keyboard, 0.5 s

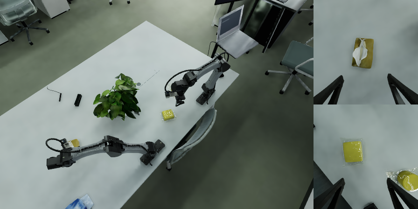R 142 1183 728, -32 94 -12, -21 5 98, 93. L -546 1171 321, -33 81 48, 88 8 47, 93. Camera 1314, 0 86 50, 100 0 0

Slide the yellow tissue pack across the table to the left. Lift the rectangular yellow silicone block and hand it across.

R> a12 f24 s30 q4 j1 L> a10 f25 w2 j1
